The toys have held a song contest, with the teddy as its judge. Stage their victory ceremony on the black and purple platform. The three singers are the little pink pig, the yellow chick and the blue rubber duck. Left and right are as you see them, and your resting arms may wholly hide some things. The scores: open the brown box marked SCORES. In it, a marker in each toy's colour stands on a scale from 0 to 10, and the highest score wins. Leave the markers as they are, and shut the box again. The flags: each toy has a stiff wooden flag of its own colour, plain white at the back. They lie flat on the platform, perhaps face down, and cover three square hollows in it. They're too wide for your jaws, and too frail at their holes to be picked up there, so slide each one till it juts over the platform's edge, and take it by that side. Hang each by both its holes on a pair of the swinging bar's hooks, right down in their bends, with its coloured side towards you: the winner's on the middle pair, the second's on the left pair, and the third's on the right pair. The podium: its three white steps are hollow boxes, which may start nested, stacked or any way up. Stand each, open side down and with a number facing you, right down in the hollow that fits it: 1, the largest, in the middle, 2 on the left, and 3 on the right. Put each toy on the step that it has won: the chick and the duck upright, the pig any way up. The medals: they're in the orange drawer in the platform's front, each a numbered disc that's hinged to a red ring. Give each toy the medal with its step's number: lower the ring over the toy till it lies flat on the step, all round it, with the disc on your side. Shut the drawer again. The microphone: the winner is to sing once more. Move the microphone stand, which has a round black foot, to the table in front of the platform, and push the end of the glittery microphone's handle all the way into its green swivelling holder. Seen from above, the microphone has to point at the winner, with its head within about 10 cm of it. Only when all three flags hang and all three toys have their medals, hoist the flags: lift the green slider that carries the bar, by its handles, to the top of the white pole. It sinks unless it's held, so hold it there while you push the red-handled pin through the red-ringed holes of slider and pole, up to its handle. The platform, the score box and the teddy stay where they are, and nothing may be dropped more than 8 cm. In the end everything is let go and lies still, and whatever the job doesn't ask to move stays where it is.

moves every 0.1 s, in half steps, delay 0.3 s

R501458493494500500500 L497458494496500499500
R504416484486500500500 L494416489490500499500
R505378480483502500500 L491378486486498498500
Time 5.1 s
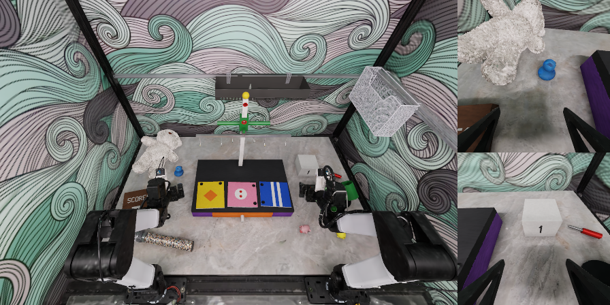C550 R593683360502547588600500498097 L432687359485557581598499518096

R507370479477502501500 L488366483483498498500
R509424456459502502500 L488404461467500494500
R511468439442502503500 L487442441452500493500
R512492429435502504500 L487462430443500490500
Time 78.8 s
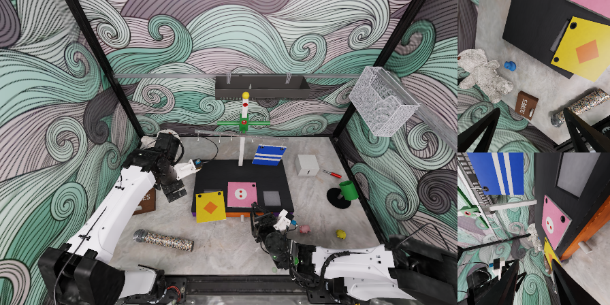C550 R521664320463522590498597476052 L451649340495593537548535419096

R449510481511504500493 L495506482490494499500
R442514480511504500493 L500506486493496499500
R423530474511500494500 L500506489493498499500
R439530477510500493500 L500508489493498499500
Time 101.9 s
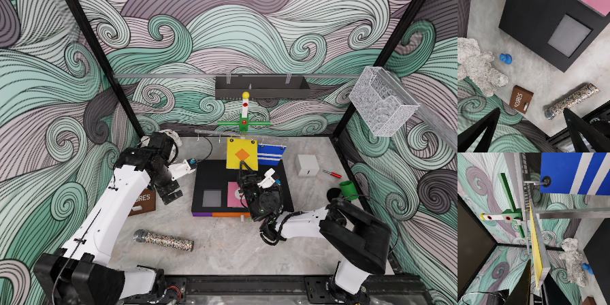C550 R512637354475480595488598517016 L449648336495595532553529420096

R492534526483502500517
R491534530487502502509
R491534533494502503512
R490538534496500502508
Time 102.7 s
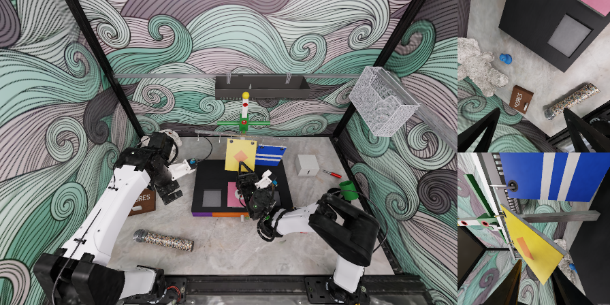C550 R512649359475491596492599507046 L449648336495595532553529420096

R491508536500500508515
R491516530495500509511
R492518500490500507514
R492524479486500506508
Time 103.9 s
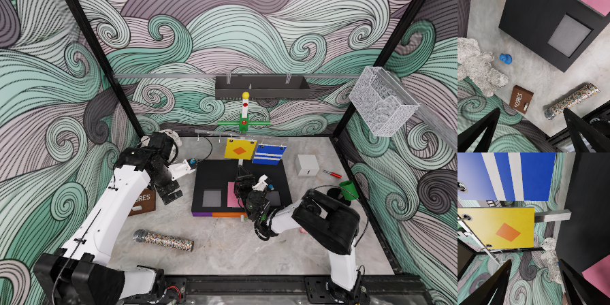C550 R510662361473499596490600498075 L449648336495595532553529420096

R502466477506504508500
R502466477506504508500
R501466479506504508500
R501468484504504507500
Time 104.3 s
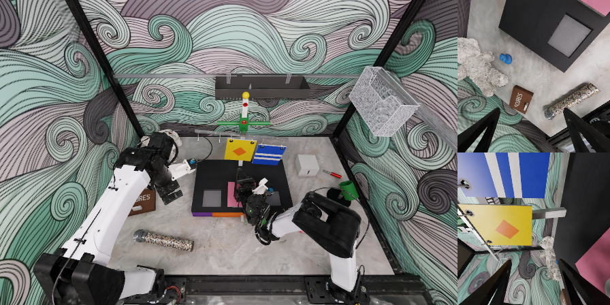C550 R510663358473500596491600498075 L449648336495595532553529420096

R504468490504504507500
R504468493504504507500
R503472494504504507500
R501474493504504507500
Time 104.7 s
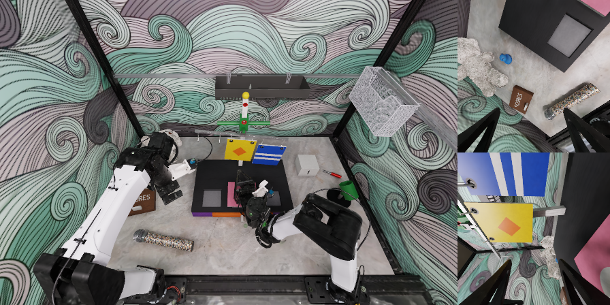C550 R510662356474499596491600498075 L449648336495595532553529420096

R501474493504502507500
R501474493503502506500
R501476493503502506500
R500474494503502506500
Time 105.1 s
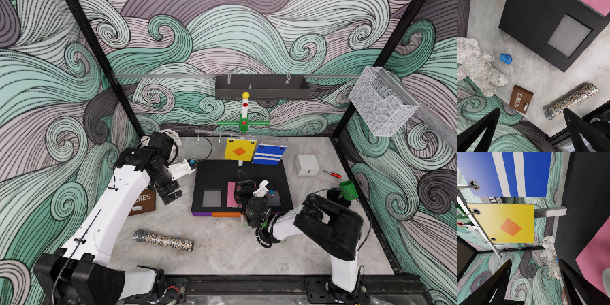C550 R510662356474499597490600499075 L449648336495595532553529420096

R500476494503502506500
R500474494503502506500
R500476494503502506500
R500474494503502506500
R500474494503502506500
R524470495494502500500
R548466496486502495500
R568464496479502491500
R574472501474502486500
R572494500468500481505 L547512509502520507487
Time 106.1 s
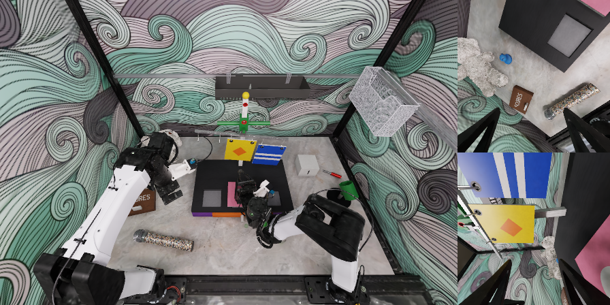C550 R512661355474500597491600497075 L449648336495595532553529420096

R569514497463498475505 L595526516502540516487
R569520494461498474500 L634536525503556523479
R572518491460498476500 L641542532506560525486
R593514484451496470505 L631536539511558527479
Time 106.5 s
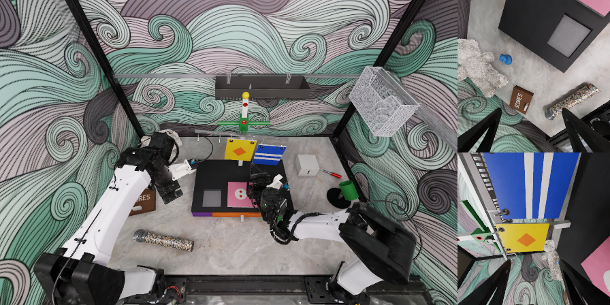C550 R524652356476509597494599489079 L452649336496595532549530418088

R615504477443496465505 L631528545513558527486
R626490463437494462506 L636520549516560524478
R623488446434492459500 L638518549516560524485
R617506418427488455506 L637522545513562524479
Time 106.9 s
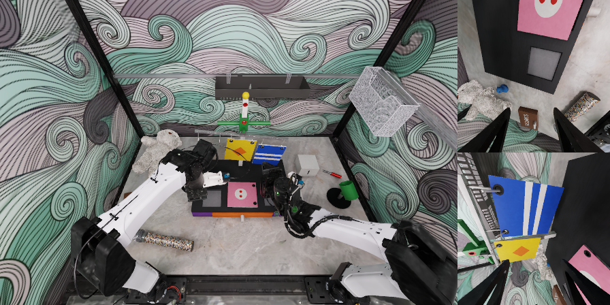C550 R537652356478529593505596471083 L476658338496595530514531406062

R616518398424488452500 L640522542513564524486
R617518377421488452505 L640524539512566525479
R617508366422488454500 L640526536512566525485
R610502364427490458505 L638526535511566527482
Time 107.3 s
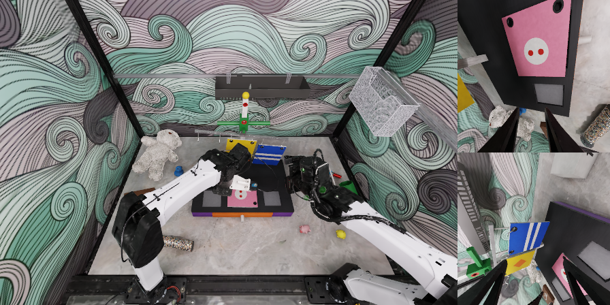C550 R557645352485555582517583448090 L499663343497594535479534408035

R604498364433490461500 L632530529511566529489
R578504386446490470500 L591534518508552527490
R553504410458490477500 L551538507503536523500
R527504437471492484500 L508536500502520518500
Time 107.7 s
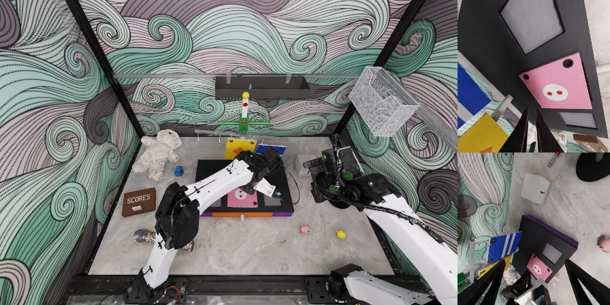C550 R575643339497579561531559425096 L524669350502592540447534423007

R516498457483494489500 L499532501503510511500
R512494473490496493500 L497524503503504508500
R509494481494498494500 L497520503503502506500
R510492484496500496500 L500506506
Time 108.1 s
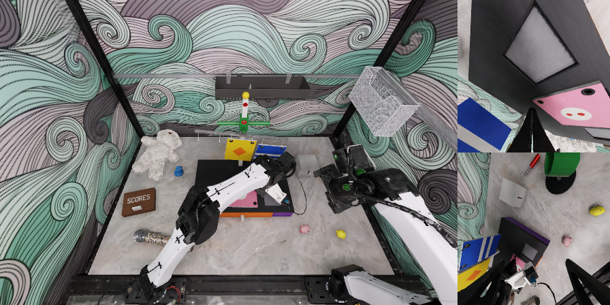C550 R582644329503589545539541417097 L534675351502592540431530435000

R508492486 L499506504
R508490486 L497506503
R508490486 L496508502
R508490486 L496508502
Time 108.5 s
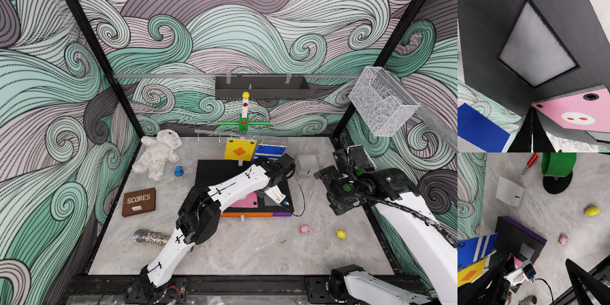C550 R583644328503590544540539417097 L534677351502591540429530436000

R510490487 L496508502
R508490488 L496506502
R508490488 L493506502
R507490487 L494506503
R508490488 L494506500
R507490487 L496506502
R507490487 L496506502
R508490488 L496506502
R508490488 L496506502
R507490487 L496506502
R507490487 L496506502
R508490488 L496506502
R508490488 L496506502
R508490488 L496506502
R507490487 L497506500
R508490488 L497506500
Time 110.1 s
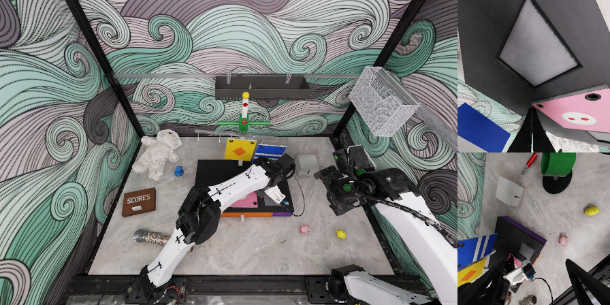C550 R583644327503590543540539417097 L534677351501591541429530436000

R508492488 L499504499
R507494490
R507492490
R508492491
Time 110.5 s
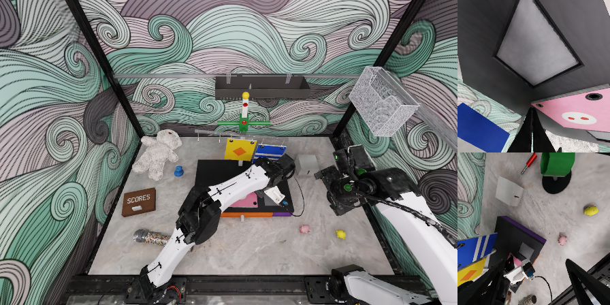C550 R583644327503590543540538417097 L534678351500591542429529436000

R507492493 L501510499
R507492493 L501520499
R507492493 L500526497
R505492491 L501526499
R505492491 L501520501
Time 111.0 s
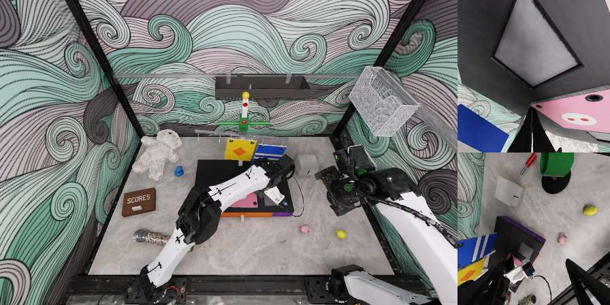C550 R583644327503590543540538417097 L533679351500591541429529436000

R507492493 L500512503
R507492493 L492510503
R507492493 L486510500
R507492493 L472510506
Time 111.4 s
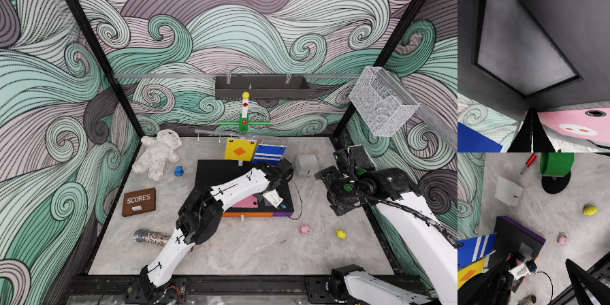C550 R583644327503590543540538417097 L533683350498591542428528436000

R507492493 L458510510
R506494494 L445510511
R506496494 L432510513494498503500
R504498496 L430508510493498504500
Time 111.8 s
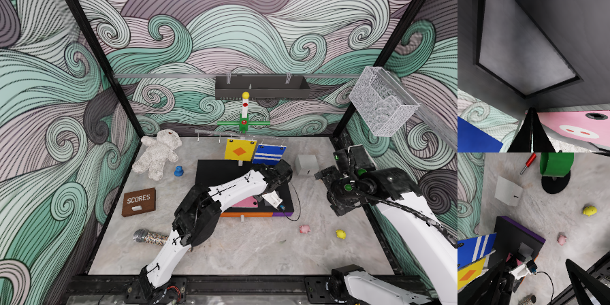C550 R583644327503590542540538417097 L532683351502590544428532438000

R506498497 L432508504492498506500
R504498498 L445508497490498507500
R504498498 L450506491490500507500
R504498498 L454506487490500507500
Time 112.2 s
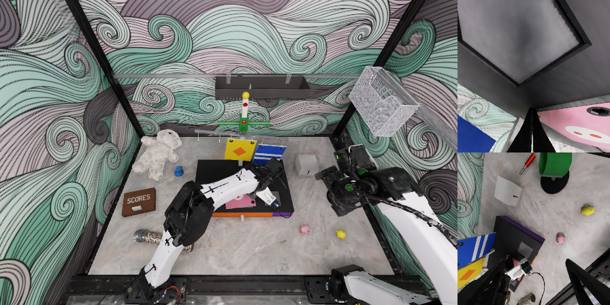C550 R583644326503591542540537416097 L527683354504589546429535438000

R504498498 L450506486490498507500
R504498498 L450506486489498506500
R504498498 L450506486487498507500
L452506484487498507500
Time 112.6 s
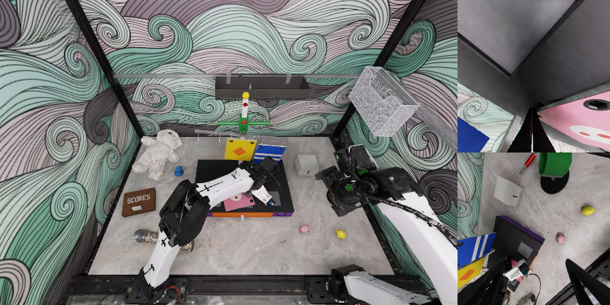C550 R583644326503591542540537416097 L523683355504588546429535439000

L456506483487498507500
L461506483489498506500
L466506481489498506500
L468506481489498506500
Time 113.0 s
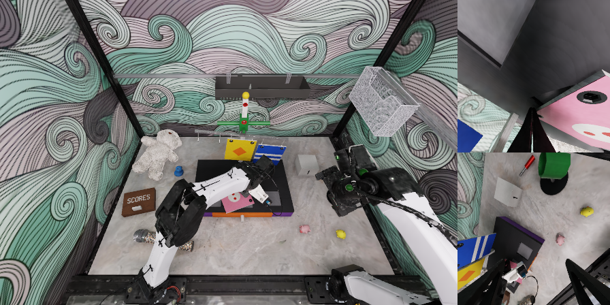C550 R583643326504591542540537416097 L520683355504589546429535439000

L471506481487498507500
L470506480487498507500
L468506481487498507500
L468506481487498507500
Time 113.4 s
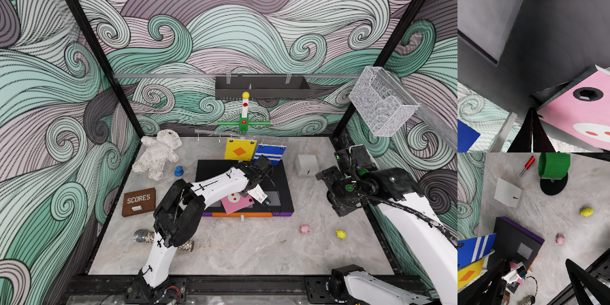C550 R584643326504591542540537416097 L520683356504588546429536439000

L470506480487498507500
L471506481487498507500
L471506481487498507500
L470506482487498507500
L470506480487498507500
L468506481487498507500
L459504485487498507500
L446504490487498507500
L438504493489498509500
L436504494490498507500
L446502493490500507500
L454502487489500506500
L457502484489500506500
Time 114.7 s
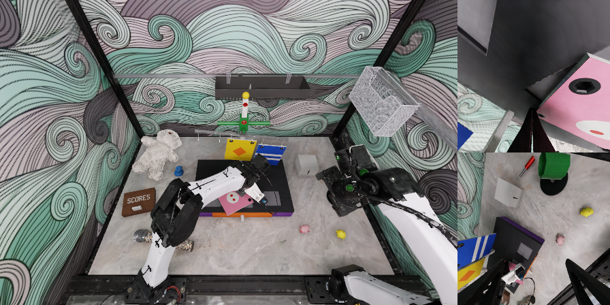C550 R584643326504591542540537416097 L517683356504589546430535438000

L457504481490500504500
L457504478490498504500
L458502477490498504500
L461502477490498504500
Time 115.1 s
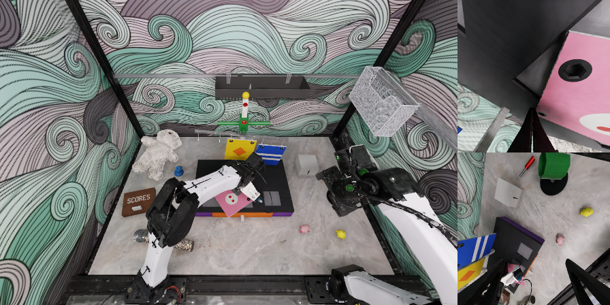C550 R584643326504591542540537416097 L512683357503589546429534438000

L466502478489500506500
L470502480489500506500
L474502481489500506500
L474502481490498504500
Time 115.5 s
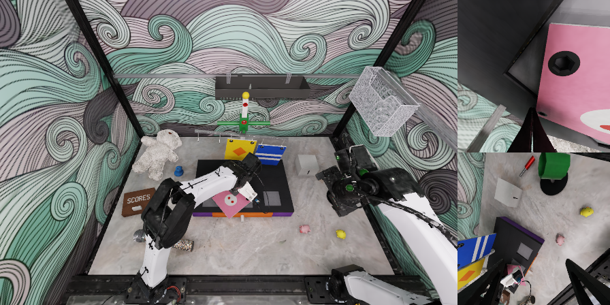C550 R584643326504591542540537416097 L510683357503589546430535438000

L474502481490498504500
L474502481490498504500
L474502481489498506500
L473502479489498506500
L474502481489498506500
L474502481490498504500
L474502481490498504500
L474502481490498504500
L474502481489498506500
L463502475489500506500
L460500473490500504500
L457500470492500506500
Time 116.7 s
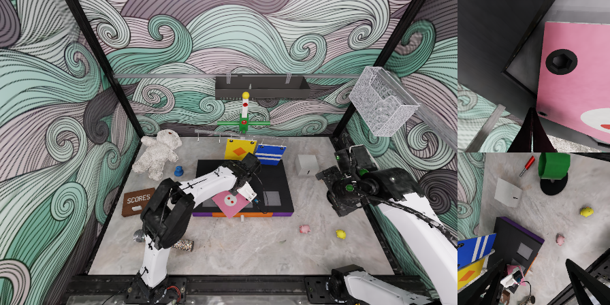C550 R584643326504591542540537416097 L509683357503589546429534438000

L465498475493500504500
L473498477493500504500
L474498478493500502500
L474498478493500502500
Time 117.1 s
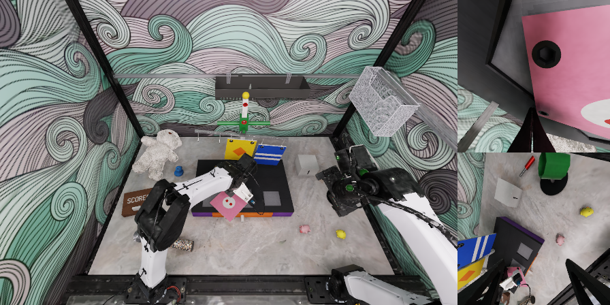C550 R584643326504591542540537416097 L505683355502589545430533437000

L473498477493502502500
L478496479494502503500
L485496483
L491496486
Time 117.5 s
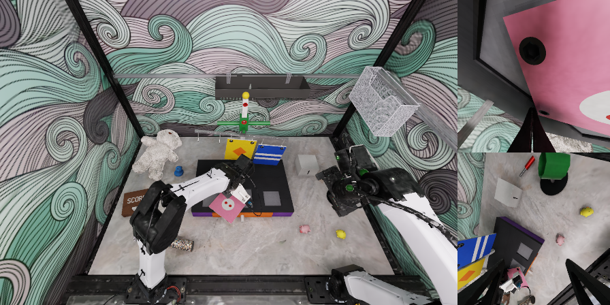C550 R584643326504591542540537416097 L502683354501590545430532437000

L491496486
L491496486
L493496487
L493496487
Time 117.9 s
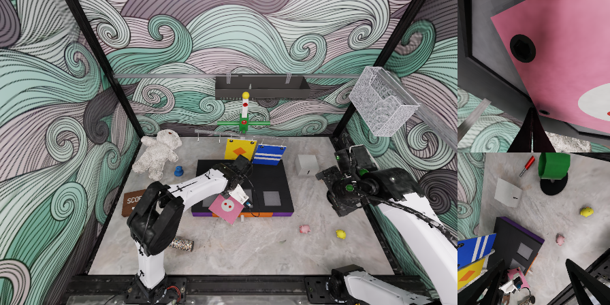C550 R584643326504591542540537416097 L501683353501590544429532437000

L491496486
L491496486
L493496487
L491496486
L491496486
L491496486
L491496486
L497486494
L503476506
L512462514
L520452522
L525448521
L520450514
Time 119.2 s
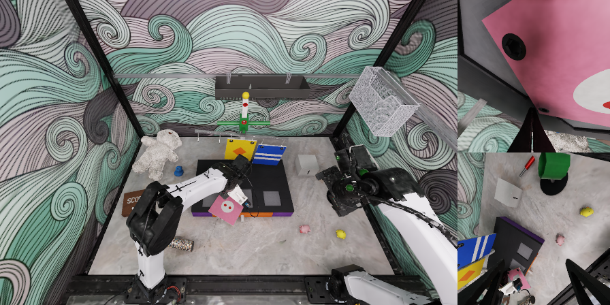C550 R584643326504591542540537416097 L499682352498591542428528436000

L514464508
L514472508
L514484508
L517486511503500494500
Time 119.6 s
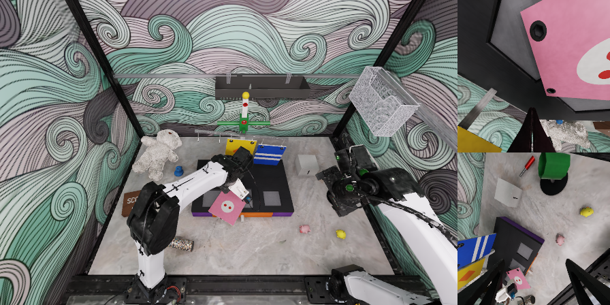C550 R584643326504591542540537416097 L500674354498591542428528436000

L520486514504500493500
L522486518505500491500
L523484519505502491500
L523486519507502490500
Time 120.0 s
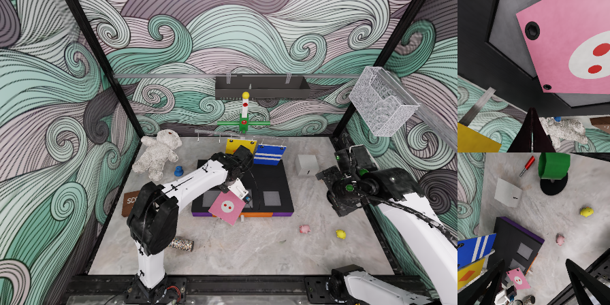C550 R584643326504591542540537416097 L499673353496592540428525435000

L523486519507502490500
L524486518507500490500
L524486518505500491500
L524486518507500490500
L524486518507502490500
L524488518505502491500
L524488518505502491500
R486460509514498500469 L483464500504482484524
R472420518530498501469 L442442483501462479524
R439418552544496498483 L404420467499446475540
R413434583551496496500 L390402456501436470526
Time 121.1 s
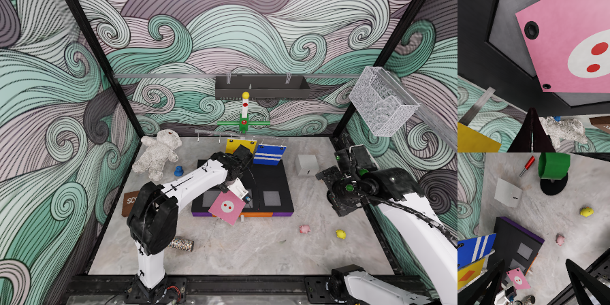C550 R584643326504590542540537416090 L499673353496592539428525435003

R391464595552498497500 L394404452499434469539
R378472602555502500500 L395418445495434470526
R366474588560506507500 L404432447492440473538
R359464573563508513500 L411438448491444475525
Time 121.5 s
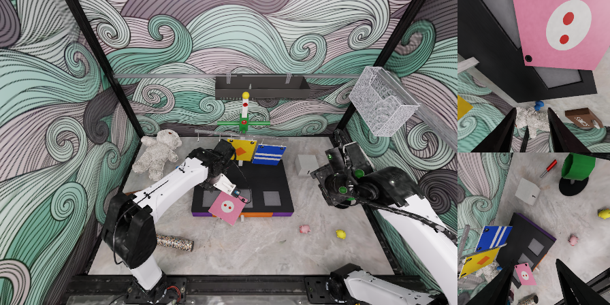C550 R573635331503582557548549427067 L482662348494593537449529419053

R353458550563508521500 L441454460492458479513
R352456533562510528500 L468464475497472483500
R354458508557510535500 L497474492502486486500
R357460491553510540500 L513476504505492489500
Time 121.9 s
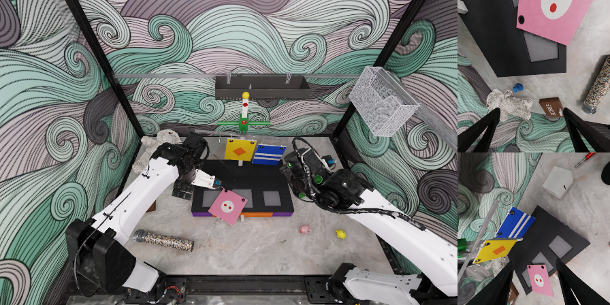C550 R550636341499568574553563443067 L463652340492595531480529406096

R363462467551508545500 L517476511508496488500
R370464451546508550500 L517474514510498490500
R381468431541508553500 L517474517511498491500
R389470419538510556500 L517474517512498490500
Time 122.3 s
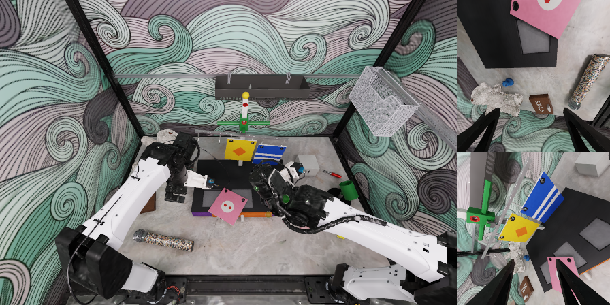C550 R526634339490548587547579461067 L459651336492596526489525404096

R406488416532510556500 L516476518512498490500
R420504416525510555500 L516476518511498491500
R436528428520510549495 L517476517511498491500
R443542435517508546495 L517476517511498491500
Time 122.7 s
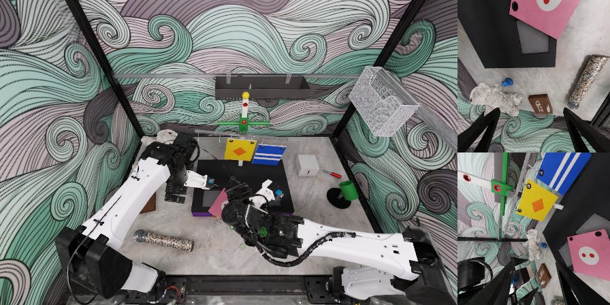C550 R504633326479529593532592478067 L459651336492596526490525404096

R455570452512508539488 L516476518511498491500
R461588463509508534491 L516476518511500491500
R475608479506508528486 L516476518512500490500
R487620488506506525491 L516476518512500490500
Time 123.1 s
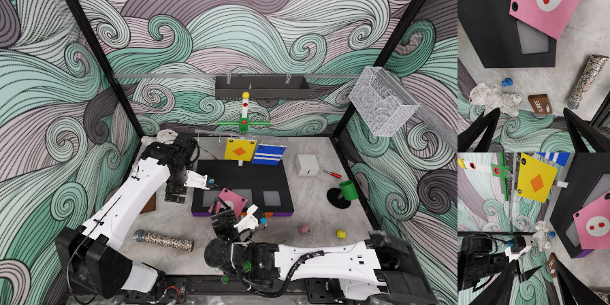C550 R493641313475517595516598487060 L459651336492596525490525404096

R504628493503504523486 L517476519511500491500
R514624494505502521491 L516476518513500493500
R513586501505502521494 L516476518513500493500
R509554508503500520500 L516476518513500493500
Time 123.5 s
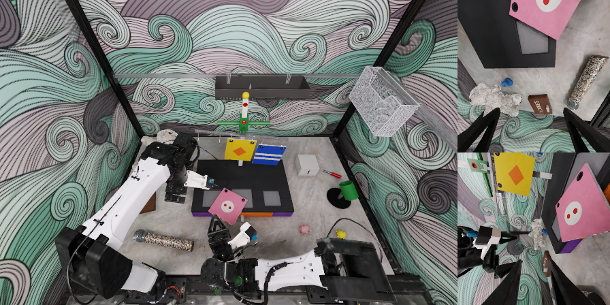C550 R490663310476513596511599490043 L459651335492596525490524404096

R503522517503500520500 L515476519513498493500
R501514523502500516500 L515476519513498493500
R500512520502500510500 L513478518511498491500
R499510513 L512480517511498491500
